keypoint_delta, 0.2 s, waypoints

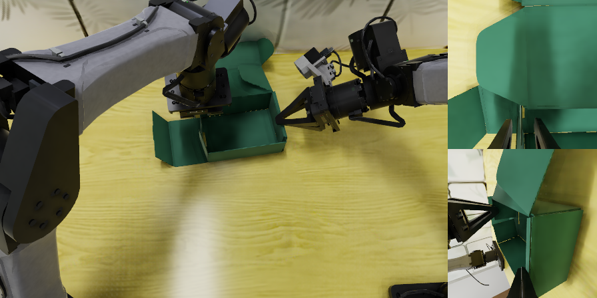R 113 564 323, -87 49 -4, 48 87 8, 0. L -36 567 341, 0 99 14, 99 -2 15, 25. Camera 635, 1 91 42, 100 -1 0

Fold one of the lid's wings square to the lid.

R501502499503506500504506499 L492465488534483533526498532
